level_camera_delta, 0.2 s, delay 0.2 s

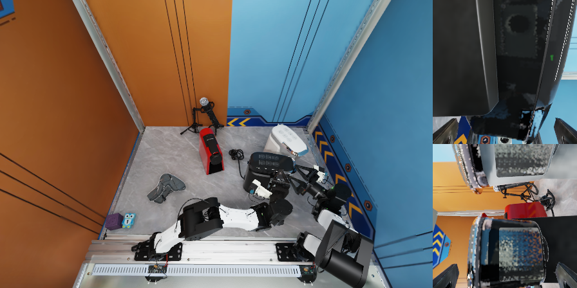R 339 702 401, -66 0 75, 0 100 -1, 95. L 262 699 376, 25 1 97, 2 -100 1, 95. Camera 896, -1 78 63, 100 1 0

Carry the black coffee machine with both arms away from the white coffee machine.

R486498507501494499500 L504502513499500501500
